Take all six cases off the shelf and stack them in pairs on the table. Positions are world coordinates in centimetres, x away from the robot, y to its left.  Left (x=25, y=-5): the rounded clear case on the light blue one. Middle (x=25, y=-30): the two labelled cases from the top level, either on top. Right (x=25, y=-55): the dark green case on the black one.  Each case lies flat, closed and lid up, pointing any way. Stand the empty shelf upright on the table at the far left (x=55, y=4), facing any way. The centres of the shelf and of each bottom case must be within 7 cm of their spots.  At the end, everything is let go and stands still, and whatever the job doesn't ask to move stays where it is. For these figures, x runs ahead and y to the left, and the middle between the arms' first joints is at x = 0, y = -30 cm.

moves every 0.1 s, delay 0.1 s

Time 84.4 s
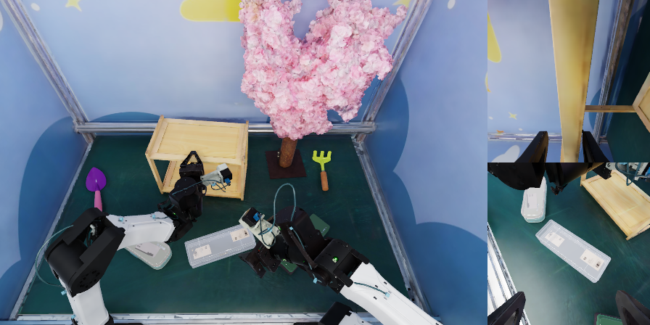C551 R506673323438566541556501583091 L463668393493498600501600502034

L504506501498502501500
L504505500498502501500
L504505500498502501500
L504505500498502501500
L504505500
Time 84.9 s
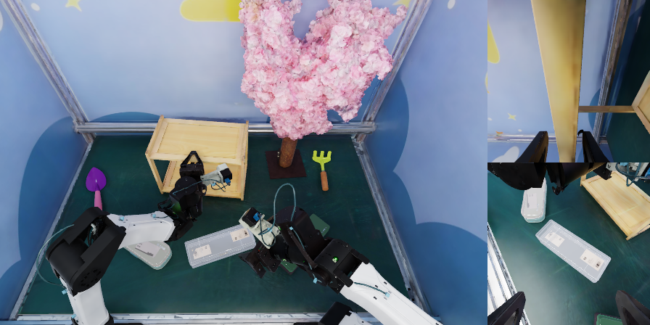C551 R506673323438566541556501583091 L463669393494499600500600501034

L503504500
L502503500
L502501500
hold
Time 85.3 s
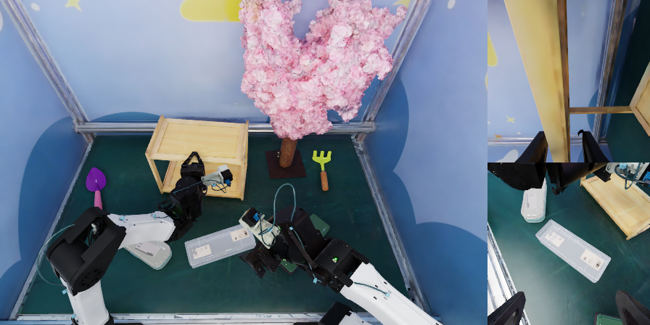C551 R506673323438566541556501583091 L464670393495500600499600500034

hold
hold
L500500500500500499466
L500500500500500499466
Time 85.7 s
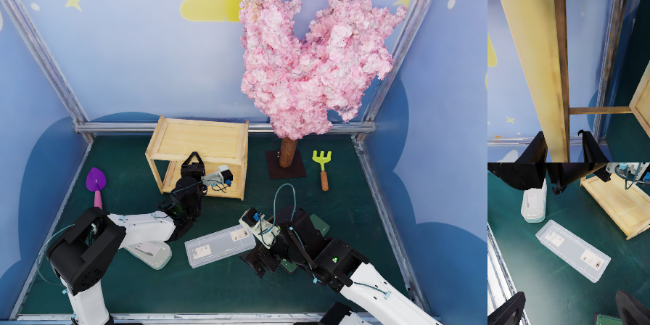C551 R506673323438566541556501583091 L464670394495500600499600500024

L500499500500500500486
L500501499500500500491
L500501500500500500490
L499501500500500500490
L498494501499504501490
L497486502498508502490
L489481503498514502490
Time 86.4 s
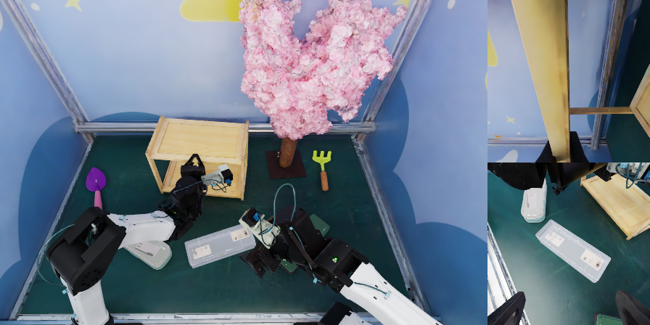C551 R506673323438566541556501583091 L464669394496500600500600500010

L482477503500518501490
L474476501502520501490
L470475500503520500490
L468475499504520500490
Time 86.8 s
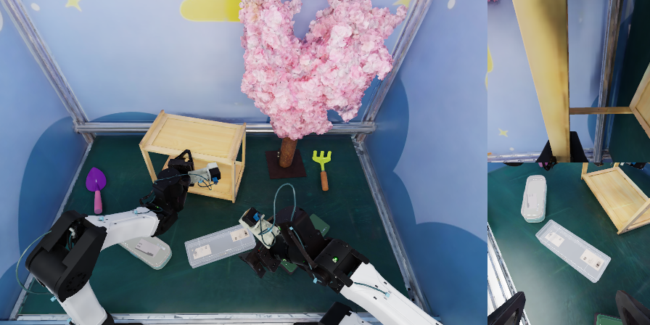C551 R506673323438566541556501583091 L456668397510505599499600495010

L468474497505519499490
L467475496506519499490
L467475494507518498490
L467475493507518498490
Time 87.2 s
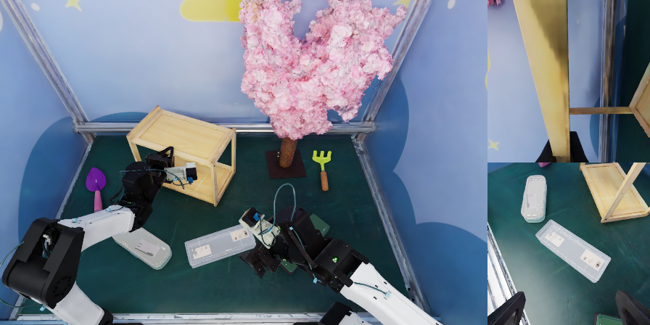C551 R506673323438566541556501583091 L443667399525507596498600493010

L467475492507518498490
L467476491507518498490
L467477490507518499490
L467478490508517499490
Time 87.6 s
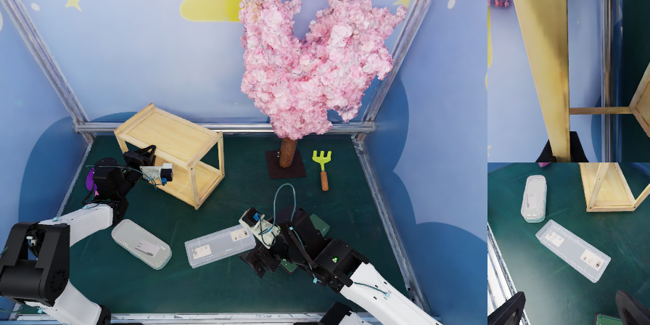C551 R506673323438566541556501583091 L430667399539507592499600493010

L467479492508517500490
L467480495508516500490
L467481497508515501490
L468483498507512501490
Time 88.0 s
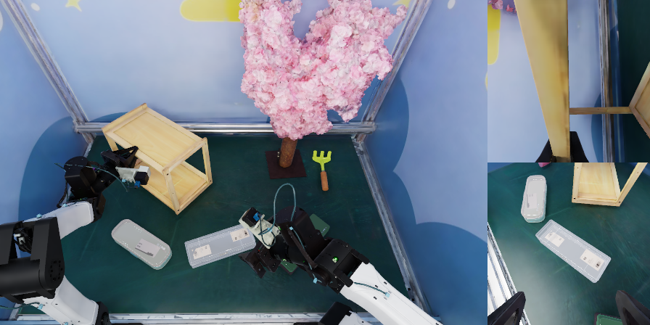C551 R506673323438566541556501583091 L417666398551505586501600494010

L471484498507510501490
L475485498507507502490
L478487499507505502490
L481489499507503502490
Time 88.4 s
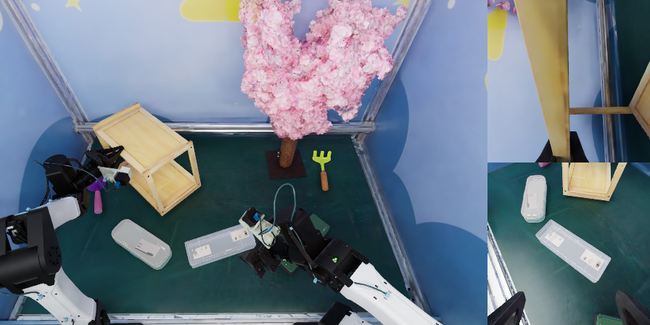C551 R506673323438566541556501583091 L406667399558504581501600494010

L482491500507502502490
L484492500506501502490
L485493501506499502490
L487494501505498502490
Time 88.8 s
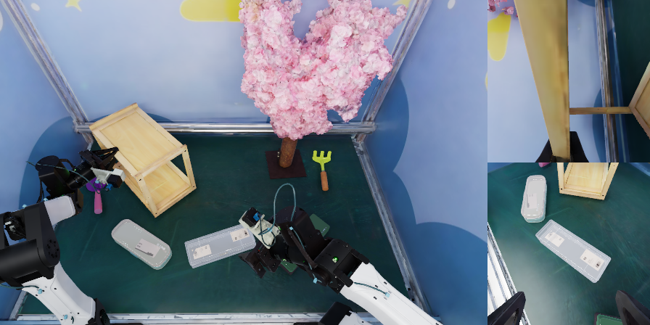C551 R506673323438566541556501583091 L402668398561502579501600497011

L488496502504498502490
L490494502504498502490
L490496502504497502490
L490498502503497502490
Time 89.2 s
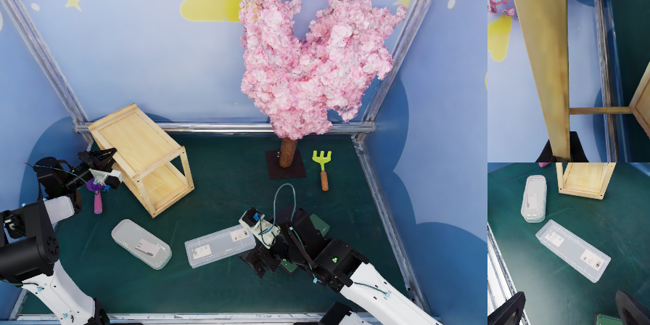C551 R506673323438566541556501583091 L401669398562501578501600498011

L490500502503497501490
L490502502502497501490
L491501502501497501490
L492500501501496500490
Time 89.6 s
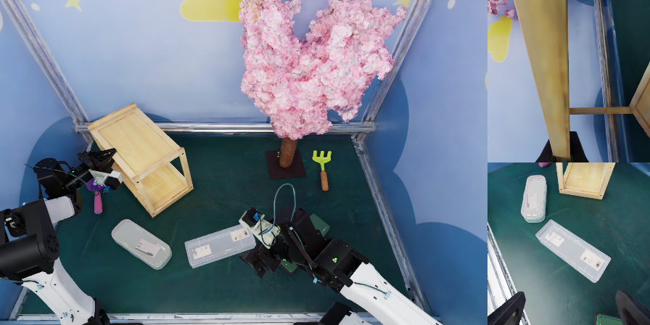C551 R506673323438566541556501583091 L400670399562500578500600500011

L492500501500496500490
L492500501500496500490
L492500501500496500490
L492500501500496500490
L492500501500497500490
L493500501500497500490
L495500501
L498500501
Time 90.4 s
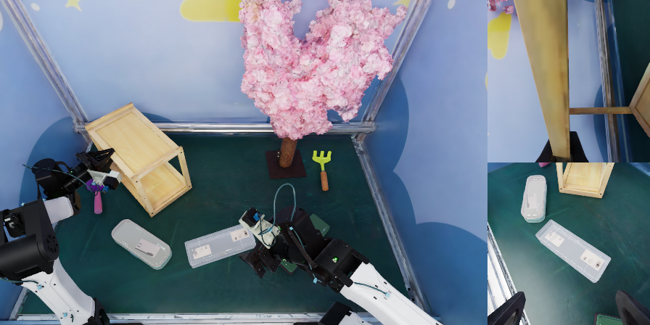C551 R506673323438566541556501583091 L399670399561500579500600500010

hold
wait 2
L500500500500500500540
L500500499500500500540
L497500489501502500540
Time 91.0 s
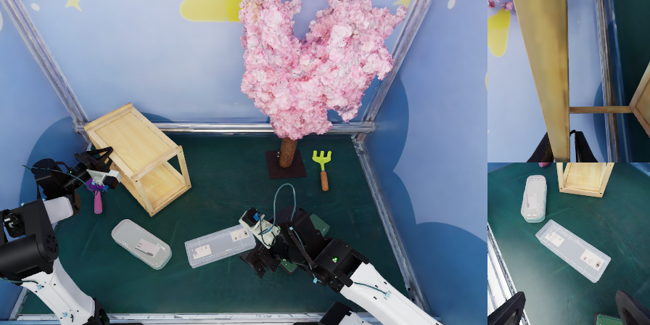C551 R506673323438566541556501583091 L398670399559500581500600500035

L494500478501505501540
L491500473501505501537
L492496471501505501518
L498490474503506502500
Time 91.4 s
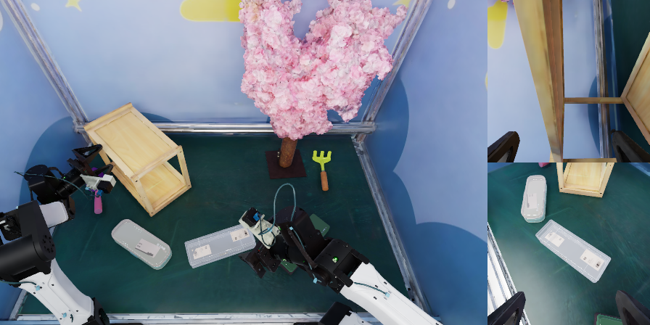C551 R506673323438566541556501583091 L392673395557501582501600497090

L501489476503506502500
L502491480503506502500
L502493482502505502500
L503493484502505502500
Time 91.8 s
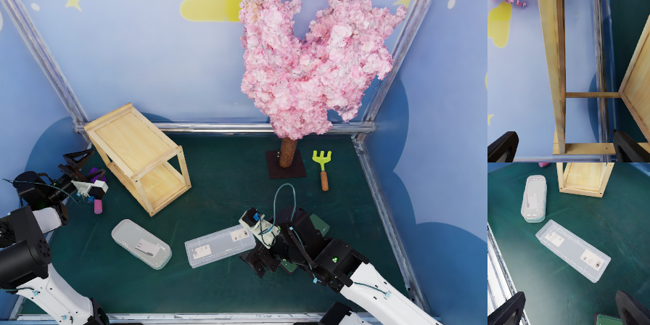C551 R506673323438566541556501583091 L388672390556501583501600498091

L504493484502505502500
L505493485502505502500
L506494485502506502500
L505494486502505502500
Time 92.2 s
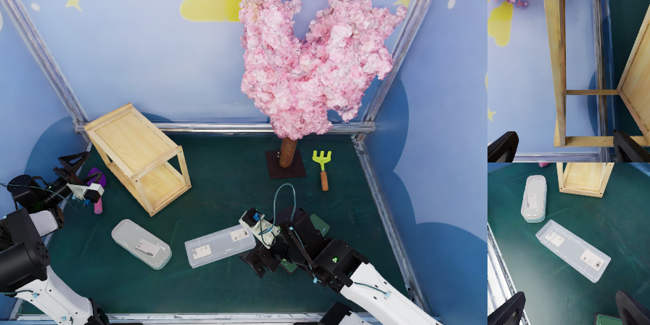C551 R506673323438566541556501583091 L386671388556501583501600498091

L504494487502504502500
L505493489502504502500
L507493491502505502500
L509493492502505502500
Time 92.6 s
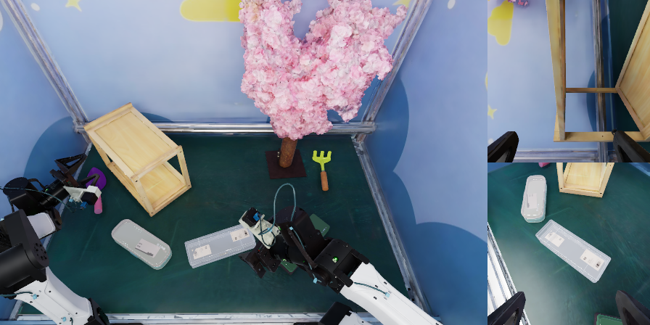C551 R506673323438566541556501583091 L385672386556501583502600498091

L509493493502505502500
L509493493502505502500
L509494493502505502500
L508495494502504502500
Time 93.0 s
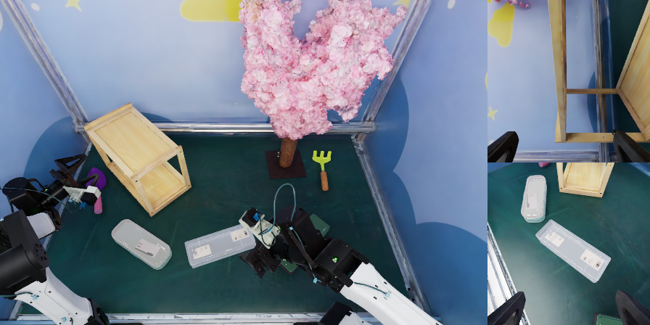C551 R506673323438566541556501583091 L385671385557500582501600499091

L506498496501503502500
L503500498
L502501500
L501502500
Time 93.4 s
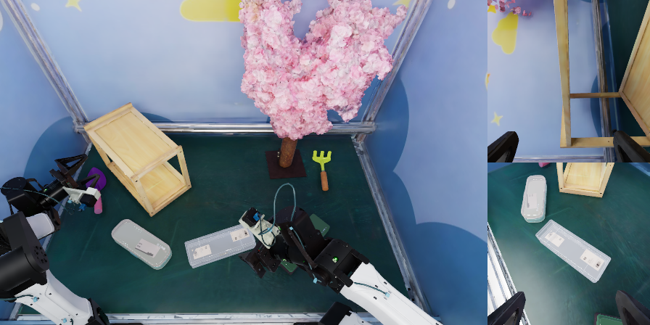C551 R506673323438566541556501583091 L387669384560500580499600501091

hold
hold
hold
hold
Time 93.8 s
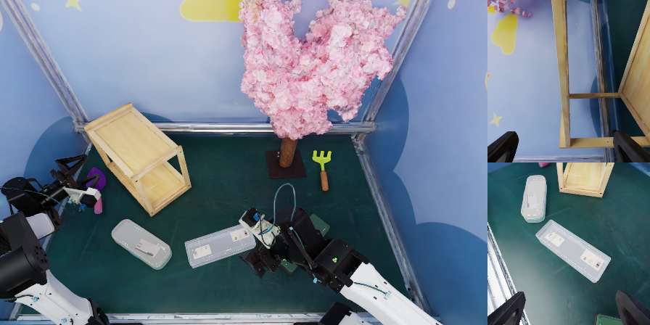C551 R506673323438566541556501583091 L387670384560500580499600500091

hold
hold
hold
hold
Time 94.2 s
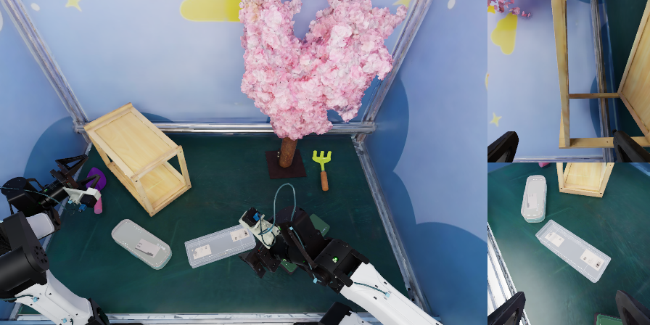C551 R506673323438566541556501583091 L387670384560501580499600500091

hold
hold
hold
hold
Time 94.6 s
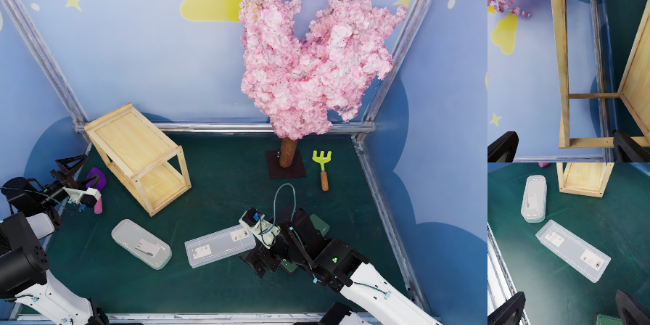C551 R506673323438566541556501583091 L387670384560501580499600500091

hold
hold
hold
hold
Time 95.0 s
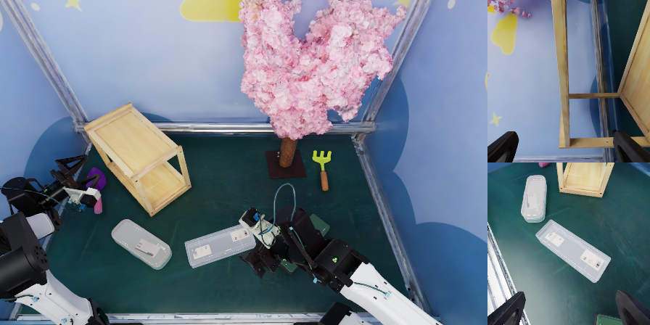C551 R506673323438566541556501583091 L387670384560501580499600500091

done
